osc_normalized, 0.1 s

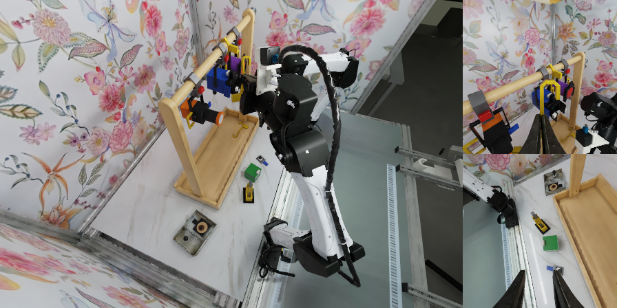R 180 -51 280, 0 73 -68, 92 -26 -28, 34. L 229 85 571, 74 -67 1, -67 -74 -9, 4. Camera 92 508 883, 22 -52 -83, -92 -38 -1

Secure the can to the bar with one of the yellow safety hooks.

[-0.003, 0.000, -0.001, 0.000, 0.000, 0.000, 0.26, -0.011, -0.017, -0.006, 0.008, 0.002, -0.019, 1.00]
